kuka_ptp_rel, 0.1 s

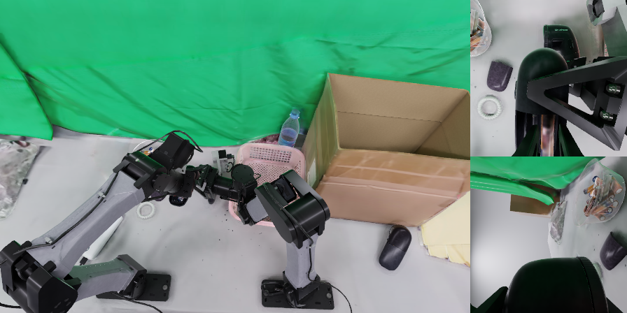R joints 33 109 34 72 -42 79, 293 101 137, 26 97 -4, 12 -7 -99, 77. L joints -31 69 64 -62 -5 -22, 243 106 181, 37 -11 -92, -16 -99 6, 22. Camera -109 -40 877, 55 0 -84, 4 -100 2

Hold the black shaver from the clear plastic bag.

R: GRIP(35.9)
L: PTP_REL {A1 -0.15, A2 -0.43, A3 -0.15, A4 -0.46, A5 0.01, A6 -0.01}
L: GRIP(20.7)
